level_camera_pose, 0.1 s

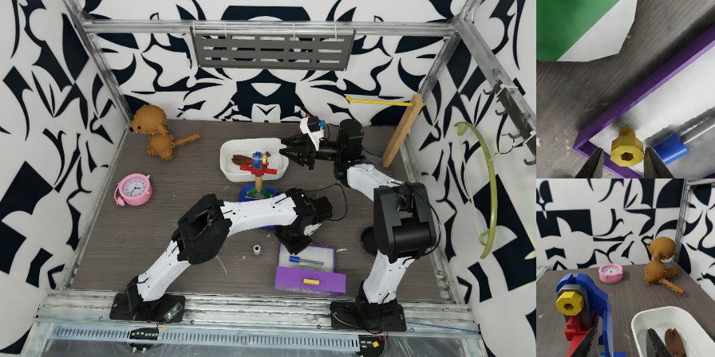R 47 660 562, -99 4 15, 15 2 99, 35. L 68 889 356, -4 100 -2, 60 0 -80, 32. Camera 925, 0 82 57, 100 0 0
R512665391401504515515502599035 L517722339496600498560500420032

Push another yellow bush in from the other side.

R512665391401504515515502599036 L517723339495600497560501420033
